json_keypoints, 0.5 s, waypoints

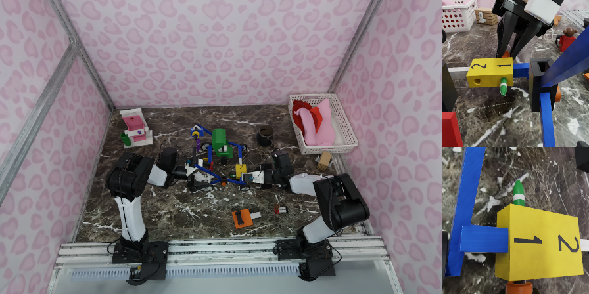R 297 -131 46, 40 64 -66, 86 -2 51, 16. L 290 51 73, -1 -98 -19, -100 1 0, 87. Camera -178 11 986, 55 -1 -83, -2 -100 0
{"right": {"points": [249.0, -207.4, 124.4, 281.6, -130.4, 36.4, 312.8, -131.0, 55.0]}, "left": {"points": [292.0, 169.2, 94.7, 236.8, 52.0, 72.3, 344.2, 50.5, 72.7]}}

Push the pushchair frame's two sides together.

{"right": {"points": [250.4, -203.8, 125.0, 288.6, -126.7, 40.7, 305.9, -126.9, 50.7]}, "left": {"points": [292.1, 169.1, 94.8, 237.4, 52.0, 72.4, 343.6, 50.5, 72.7]}}
